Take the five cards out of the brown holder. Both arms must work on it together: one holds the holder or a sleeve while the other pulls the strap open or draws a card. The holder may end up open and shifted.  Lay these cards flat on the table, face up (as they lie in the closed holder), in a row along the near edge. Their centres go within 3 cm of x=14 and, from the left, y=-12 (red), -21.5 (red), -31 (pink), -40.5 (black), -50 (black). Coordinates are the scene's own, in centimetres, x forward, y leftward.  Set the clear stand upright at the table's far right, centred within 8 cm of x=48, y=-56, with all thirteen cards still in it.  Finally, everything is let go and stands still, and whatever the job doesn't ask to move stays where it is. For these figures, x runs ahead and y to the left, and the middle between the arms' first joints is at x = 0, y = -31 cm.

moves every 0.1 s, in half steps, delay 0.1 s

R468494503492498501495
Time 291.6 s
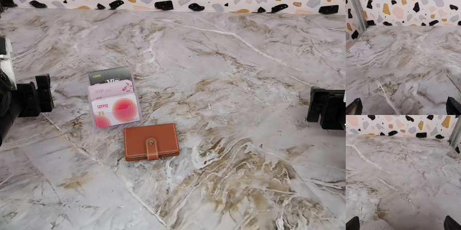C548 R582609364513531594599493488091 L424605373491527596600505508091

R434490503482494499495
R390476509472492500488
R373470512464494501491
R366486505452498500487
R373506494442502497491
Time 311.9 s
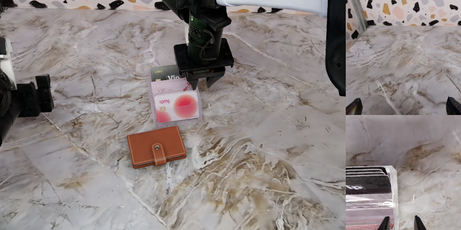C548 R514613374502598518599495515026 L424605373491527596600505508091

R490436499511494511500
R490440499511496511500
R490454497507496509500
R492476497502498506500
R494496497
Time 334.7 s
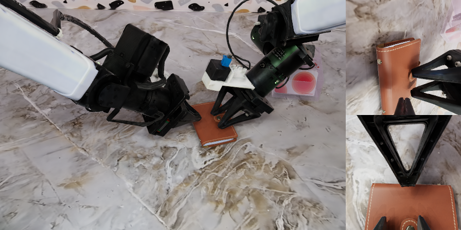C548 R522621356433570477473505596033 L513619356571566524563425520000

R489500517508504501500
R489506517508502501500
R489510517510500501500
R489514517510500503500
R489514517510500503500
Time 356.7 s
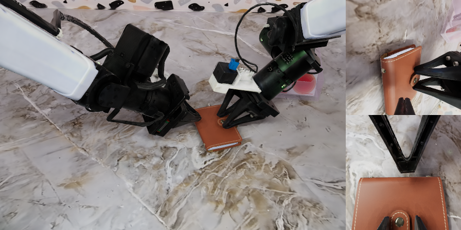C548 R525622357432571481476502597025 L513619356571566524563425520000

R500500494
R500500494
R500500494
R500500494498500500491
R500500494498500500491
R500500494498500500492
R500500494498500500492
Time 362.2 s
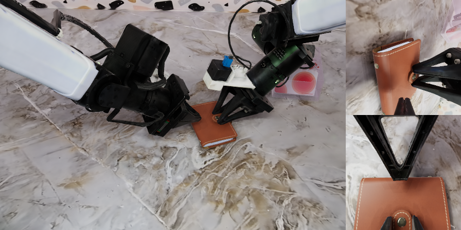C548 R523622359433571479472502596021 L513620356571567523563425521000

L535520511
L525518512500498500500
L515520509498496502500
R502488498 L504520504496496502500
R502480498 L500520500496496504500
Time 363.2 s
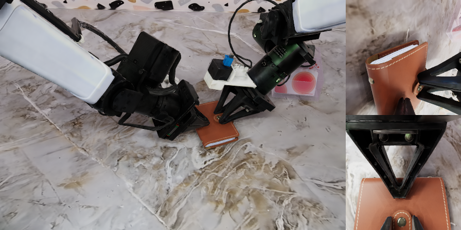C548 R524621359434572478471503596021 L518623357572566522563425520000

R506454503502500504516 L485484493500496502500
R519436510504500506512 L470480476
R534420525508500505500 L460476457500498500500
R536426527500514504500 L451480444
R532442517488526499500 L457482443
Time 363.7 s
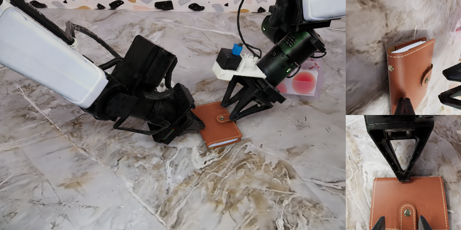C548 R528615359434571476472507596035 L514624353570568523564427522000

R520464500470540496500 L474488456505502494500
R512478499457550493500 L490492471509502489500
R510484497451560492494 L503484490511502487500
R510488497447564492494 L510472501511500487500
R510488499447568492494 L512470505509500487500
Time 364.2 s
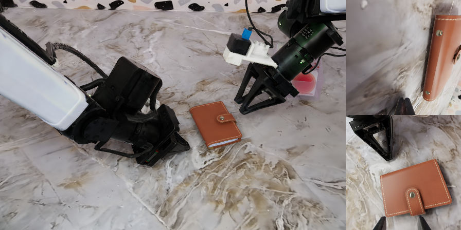C548 R533613357433570475497530595032 L507629345568570521566429523000

R508488505449568492500 L510472503507502489500
R509488507451570492500 L508474501507502491500
R507488511451570492500 L506476500505502492500
R507490513451570494495 L506476500505502492500
R505492518453570494495 L506478500505502494500
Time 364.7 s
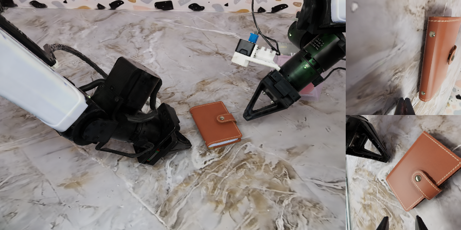C548 R536614353431569476537561570027 L508628345569569523565427522000

R505494518455568494495 L508480501503502494500
R503492518457564493500 L506488500
R500492522465556495500 L502496498
R500492524472548496500
R498506520486534499488
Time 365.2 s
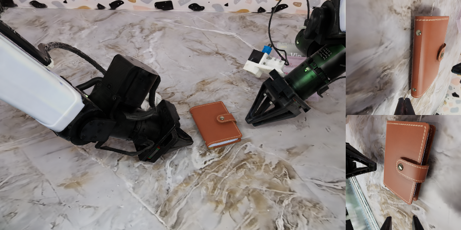C548 R538616351430568479562573529021 L509625346571566524563425521000

R497520518498522502488
R493532517506512505484
R488538523513508507490
R488524529515506507500
R490514531513504507500
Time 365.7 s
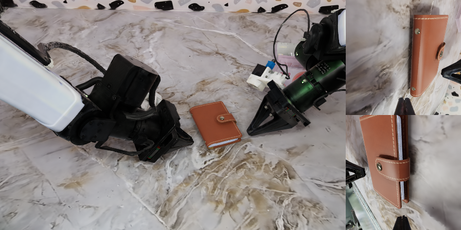C548 R538622349429568481566573516000 L509625346572566524563425520000

R492506531513502507500
R492502527510502505500
R492500525510502505500
R492500523508502505500
R493500519508502505500
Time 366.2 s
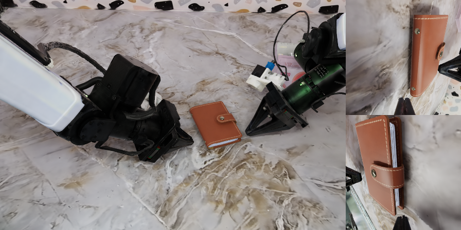C548 R538624350429568484566573517000 L509625346572566524563425520000

R495498514506500503500
R497498510
R498498506
R500498504
R500496504
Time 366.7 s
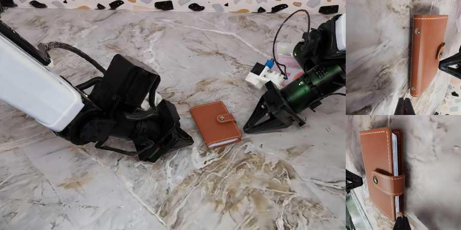C548 R537624352427567486565574518000 L509625346572566524563425520000

R500496502
hold
hold
hold
R508472503
R515444507500496500500
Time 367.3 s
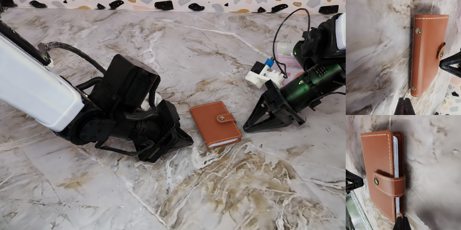C548 R537624353427567486565574518000 L509625345571566523563425521000

R511440509512482503514
R506448505523470506507
R500466494535456507506 L506484503500498500500
R495478490545444510500 L511470507500496500500
R491488493551438512509 L520462518
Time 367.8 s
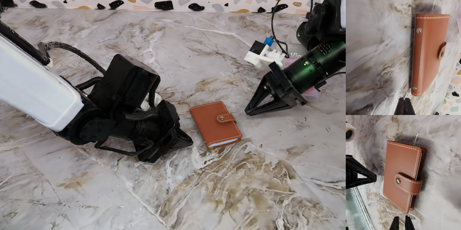C548 R538615357427567485559572537007 L509625345571567523563425521000

R490494497557432511507 L529460532
R486498495557430511509 L531476542
R484500495559428511506 L528492544
R486500497559428511509 L524510544
R488502497559430511506 L522520544497496506500
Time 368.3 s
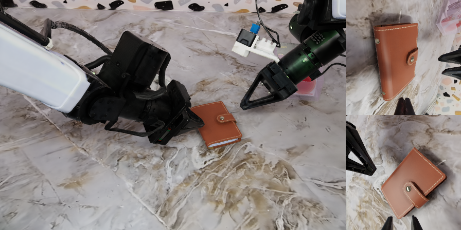C548 R534612359428567481529554579021 L514617351573564525561423520000

R490504497559430509509 L513520535497498506500
R492506495559430509507 L506514524
R494508495557432507508 L501514514
R497512492555436506505 L499514510
R495518490542448501505 L501512510
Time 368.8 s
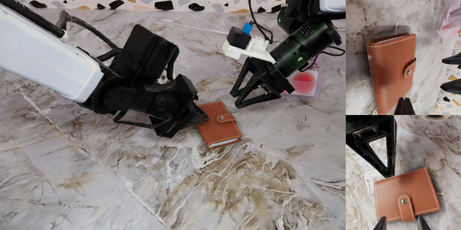C548 R531611361429567479489518598034 L516618354571566525562424522000

R489524491530460498500 L501512510
R483538489518474495500 L503510510
R479552490509486493500 L502506506
R489546491503492494500
R501538488499496492500
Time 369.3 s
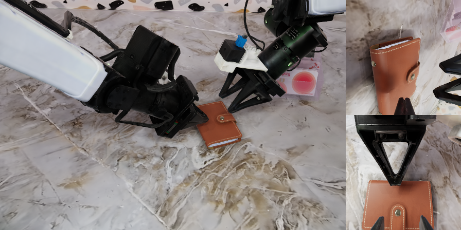C548 R526614360431569477469500595037 L516619355571567524563425522000

R507528491497500492500
R509522489497500492500
R511520487495500490500
R511518487495500490500
R509514489495500492500
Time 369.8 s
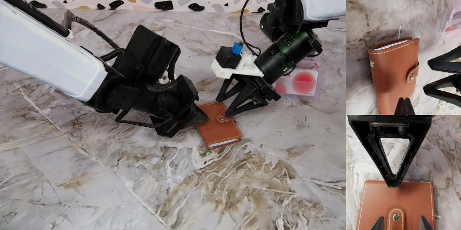C548 R525616360432569477468499595037 L517619355571566524563425522000

R507510491496500494500
R503506494
R504504496
R502502496
hold
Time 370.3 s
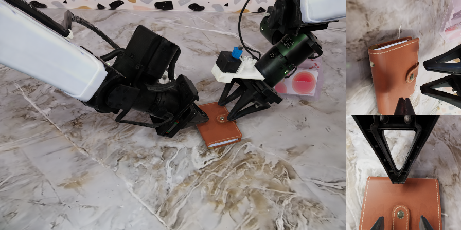C548 R526618359434571477468501595037 L517619355571566524563425522000

hold
R494508495498504500500
R485516493498506500500
R484520495500506500500
R482514505504504502500
R487512513508504503500 L504504504
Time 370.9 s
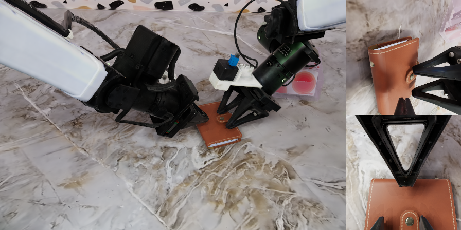C548 R526621357434571475469506595037 L517619355571566524563425522000

R487518513508502503500 L510508505
R489516511508500503500 L515512507500502500500
R489514509508500501500 L519512507
R489514509508500501500 L521508506502504498500
R489514509508498501500 L523506506504504496500
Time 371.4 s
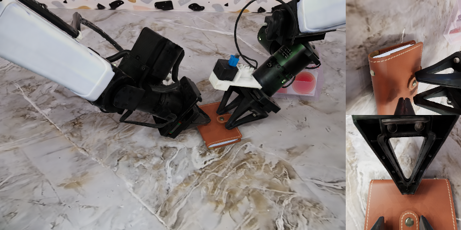C548 R526621357433570476471506596037 L518622357570568523564426523000

R489514509508498501500 L518500505504504496500
R491514509508498501500 L514494501504504496500
R489514509508498501489 L512490501506504496500
R489514509508498501489 L512490499506504496500
R491514507506498500494 L510490499506504496500
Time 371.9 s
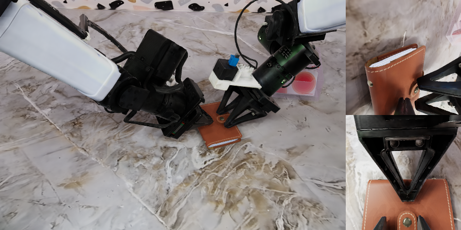C548 R525621357433570477471504596030 L519623358570568523564426522000

R492514503 L510492499504502496500
R492514503 L508492499
R492514501 L506494500
R492514501502498498494
R494514500502498498494
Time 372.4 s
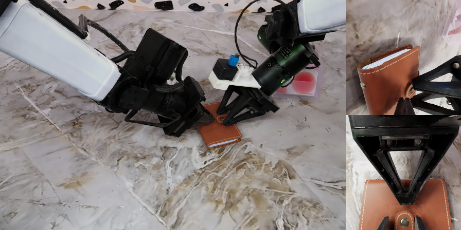C548 R525621358432570478472503596026 L520622358571566523563425521000

R494514500
R494514498
R494514498
R494514498
R494514498502498498491
R494514498502498498491
R494514498500498498493
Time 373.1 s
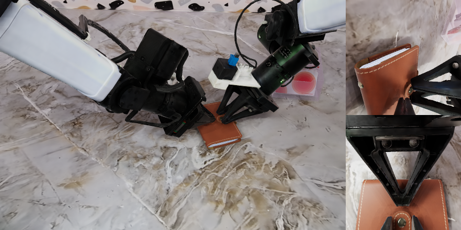C548 R525621359432570479472502596017 L520622358572566523563425521000

R498514496
R498514496
R498514496
R498514496500498496495
R498514496500498496495
R498514498
R500514498
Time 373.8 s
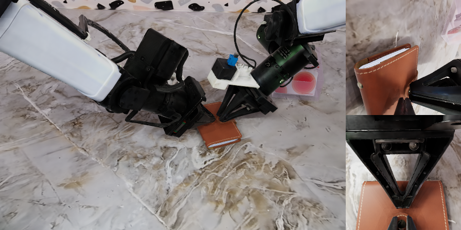C548 R524621358432570478472502596009 L520622358572566523563425521000

R500514498
R500514498
R500514498
R500514498
R500514498
R500514498
R500514498
R500514498
R500514498
R500514498
R500514498
R500514498
R500514498
R500514498
R500514498
R500514498 L500506500
R500514498 L500512500
R500514498 L498518498500500502500
R500514498 L496524498498500504500
R500514498 L494530497497500506500
R500514498 L490536495497500506500
R500514498 L492530495497500506500
R500514498 L492524497
R498500498 L492522497
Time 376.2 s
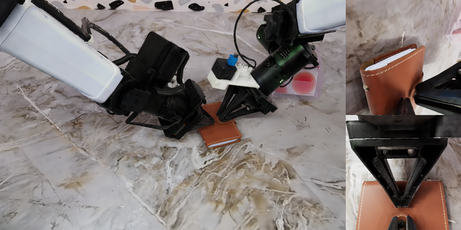C548 R524621358432570478472502596009 L520624358571567523563426522000

R498488498 L492522497
R498476500 L492522497
R498464500 L492522497
R498464500 L492522497
R498466500 L492522495
R506472502500500502526 L492522495
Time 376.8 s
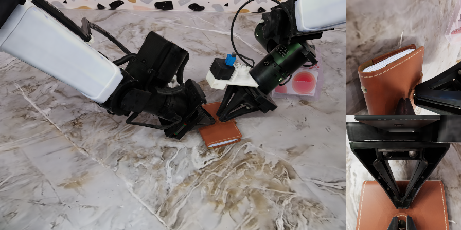C548 R524621358434572478471503596009 L521624358571566523563425521000

R512478505500500502526 L490520495497500506500
R513478509502500504514 L489520493497500506500
R509478511504500504500 L489520493497500506500
R505484512504500506500 L489518493497500506500
R505490512504500506500 L489518493496500504500
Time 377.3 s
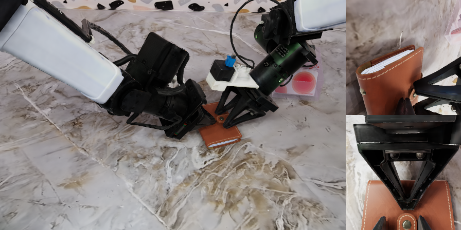C548 R525621357435572476470505595034 L521624358572566523563425520000

R505498512504502506500 L491518493496500504500
R503502512504502506500 L491518493494500504500
R503504512504502506500 L491518491494500504500
R503510512504502506500 L489516491494498504500
R503510510504502504500 L489516491494498504500
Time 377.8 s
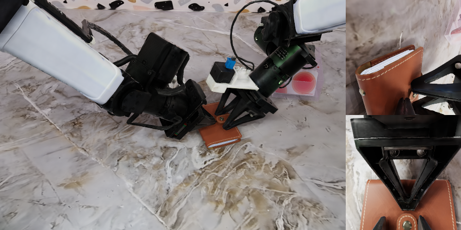C548 R525622357434571476470505595034 L521624358572566523563425520000

R503508510 L489516493494498504500
R505508510 L491516491494500504500
R507508509 L491516491495500506500
R507508509 L491516493495498506500
R507508509 L489516493494498504500
R507508509 L491514493494500504500
R507508509 L491514493494500504500
R507508509 L491514493495500506500
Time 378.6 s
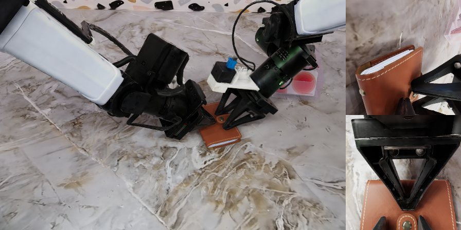C548 R525622357433571476470504595034 L521624358572565523562424520000

R507508509 L491514491495500506500
R507508509 L491514491495500506500
R507508509 L491514493495500506500
R507508509 L491514493495500506500
R507508509 L491514493495500506500
R507508509 L491514493495500506500
R509504511 L491514493495500506500
R511498513504500500500 L491514493495500506500
R509500513 L491514493495500506500
R509500515 L491514493495500506500
R507504515 L491514493495500506500
R505506516 L491514493495500506500
R505506514 L491516493495500506500
R507506515 L491514493495498506500
R507506515 L491514493495500506500
R507506515 L491514493495500506500
R507506515 L491514493495500506500
R505506514 L491514493495500506500
R505506514 L491514493495500506500
R505506514 L491512493494500504500
R505506514 L492512495494500504500
R505506514 L493512493494500504500
R507506513 L493512493496500504500
R507506513 L493512493496500504500
R507506513 L494512495496500504500
R505506512 L491512493496500504500
R505506512 L491512493494500504500
R505506514 L493512493494500504500
R507506513 L491512493496500504500
R507506513504500500493 L493512493494500504500
R507506513504500500493 L493512493496500504500
R507506511504500500495 L491512493496500504500
R507506507 L492512495494500504500
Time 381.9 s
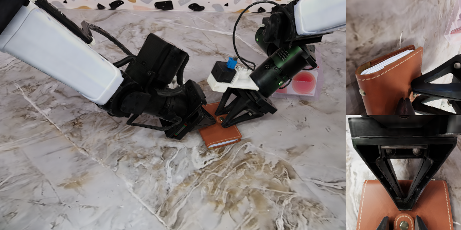C548 R524623358433570477470503595028 L521624358572565523562424520000

R507506507 L494512495494500504500
R507506507 L493512493496500504500
R504504506502500498494 L493512493496500504500
R504504506502500496494 L491512493494500504500
R506504503 L492512495494500504500
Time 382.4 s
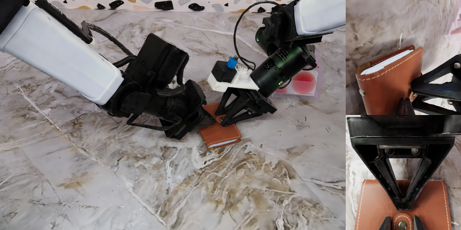C548 R524623358432569477470502595023 L521624358572566523562424520000

R506504503 L493512493496500504500
R506504503 L493512493496500504500
R506504503 L493512493496500504500
R506504502502500496493 L491512493494500504500
R506504502502500496493 L491512493494500504500
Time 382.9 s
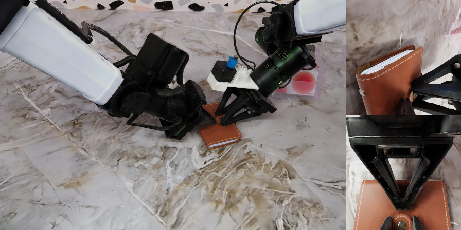C548 R524623358432569477470502595022 L521624358572566523562424520000

R506504503502500496494 L493512493496500504500
R506504503502500496504 L493512493496500504500
R506504503 L493512493496500504500
R506504503 L492512495496500504500
R506504503 L492512495496500504500
R506504503 L493512493494500504500
R506504503 L493512493496500504500
R506504503 L493512493496500504500
R506504503 L492512495496500504500
R506504503 L491512493494500504500
R506504503 L493512493496500504500
R506504503 L493512493496500504500
R506504503 L493512493496500504500
R506504503 L492512495496500504500
R506504502 L491512493494500504500
R506504502 L492512495494500504500
R506504503 L491516493494500504500
R506504503 L491520491495500506500
R504494502 L491520491495500506500
R502484502 L489520491495500506500
R500474502 L489520493495498506500
R498464502 L489520493495498506500
R498464502 L489520493495498506500
R498464502 L489520493495498506500
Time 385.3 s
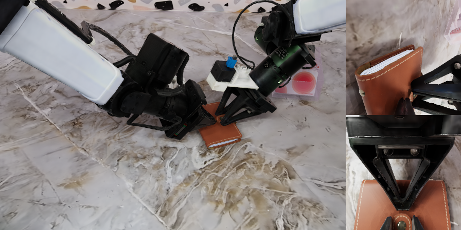C548 R524622358433571476469502595021 L521624358572565523562424520000

R498466502 L489522493495498506500
R498466502 L489522493495498506500
R498466502 L489520493495498506500
R498466502 L489522493495498506500
R496466500 L487522493495498506500
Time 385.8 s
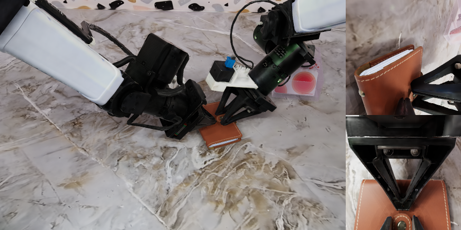C548 R524622359435572476468503595021 L521624358572565523562424519000

R496468500 L487522491495498506500
R496468500500504504500 L487522491493498507500
R496468500500504506500 L487522491493498507500
R494470500498504506500 L487522491493498507500
R494474500499502508500 L487524491493498509500
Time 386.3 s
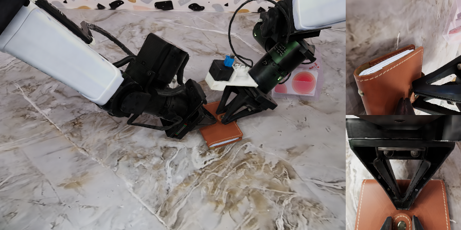C548 R525621359436573477469503595021 L521624358573565523562424519000

R494484500499502508500 L485526491493498509500
R494490500499502508500 L485526491493498509500
R494490500501502508500 L485526491493498509500
R494492500500500506500 L485528491493498509500
R494494500500500506500 L485528491493498509500
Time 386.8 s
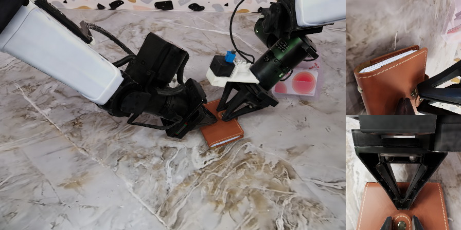C548 R525619359436573477469503595021 L522623358573564523561423519000

R492496501 L485528491493498511500
R492498501 L485528491493498511500
R492498501 L485528491493498511500
R494498500 L483530491493498511500
R494498500 L483528491493498511500
R494500500 L483528491493498511500
R494500500 L483530491493498511500
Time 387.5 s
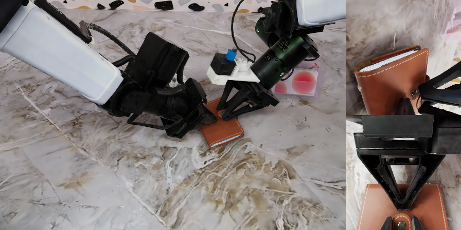C548 R525619359435572477470503595021 L522623358573564523561423519000

R496500500 L485530491493498511500
R496500500 L485528491493498511500
L485530491493498511500
L485530491493498511500
L485530491493498511500
L485530491493498511500
R504496504 L485530491493498511500
R510492505 L485530491493498511500
R514488505 L485530491493498511500
R518484505 L485530491493498511500
R516486505502498498515 L487514493495498508500
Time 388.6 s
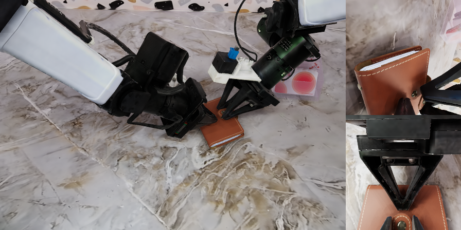C548 R525618359433570477470503595021 L522623358573564523561423519000

R514488505502498496515 L490500495495498506500
R531472510503498492510 L494482497498498504500
R557474507501496484500 L500462502502498500500
R568490502486508477500 L500464502
R567508490472518474500 L500466502
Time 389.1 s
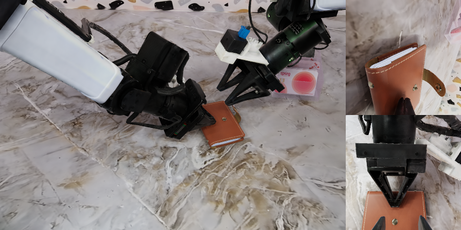C548 R526607362426565481473497596035 L521624358571566522563425521000

R556528477453530470500 L487464485
R548538474441542469500 L475462466504500496500
R546546474433550467495 L460470447504500496500
R546550470429554466495 L461474441505500494500
R546554472427556466494 L487474461511500485500
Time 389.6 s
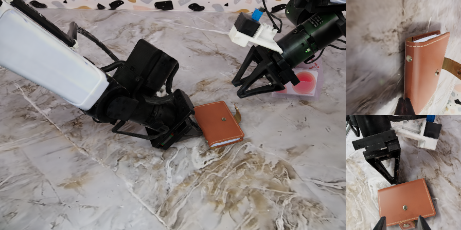C548 R531604361424562482495522597032 L512627350566572520568431525000

R544554474427558466500 L509468481514500481500
R544554476429558466500 L522466500514500481500
R542556478431560465500 L522466502511500483500
R543556480431558465495 L522466502509502485500
R541556483431558465495 L522466502507502487500
